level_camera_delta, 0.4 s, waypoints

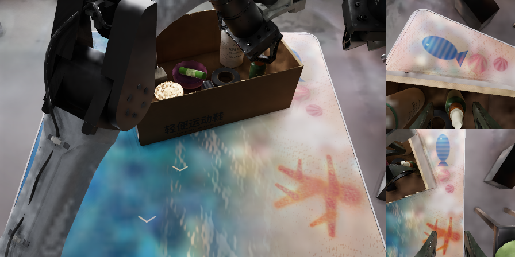R 243 348 442, 0 93 36, 100 0 -1, 35. L 133 463 566, 47 85 25, 44 2 -90, 49. Camera 554, 0 78 63, 100 0 0

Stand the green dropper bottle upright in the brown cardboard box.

R500500500500500500501 L473436487500485501501
